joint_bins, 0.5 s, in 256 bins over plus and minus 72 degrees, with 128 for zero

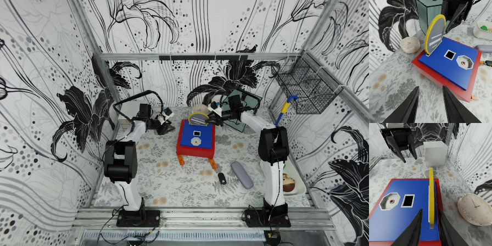R joints 13 129 107 -31 -56 -47, 493 -52 168, 15 88 -44, 99 -17 0, 34. L joints -2 105 79 -28 48 44, 440 166 171, 37 -73 -57, -89 -45 1, 41. Camera -137 80 901, 63 1 -77, 0 -100 -1

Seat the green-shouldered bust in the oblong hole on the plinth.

121 122 126 113 124 117 98 128 128 128 128 128 128 107
